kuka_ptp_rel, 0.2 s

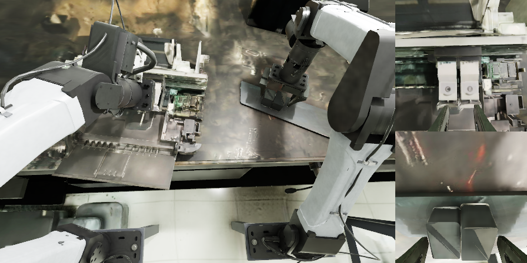R joints -6 129 103 -75 -4 19, 387 -261 43, -17 8 -98, -44 -90 0, 84. L joints -20 84 59 -33 -6 -9, 352 121 135, 52 -9 -85, -16 -99 0, 32. Camera 66 -4 568, 38 -2 -92, -4 -100 1

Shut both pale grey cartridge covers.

R: PTP_REL {A1 0.54, A2 -1.77, A3 2.27, A4 -2.11, A5 0.18, A6 0.18}
R: GRIP(85.8)
L: PTP_REL {A1 -0.55, A2 -3.14, A3 -2.48, A4 0.12, A5 -0.57, A6 -0.30}
L: GRIP(31.0)
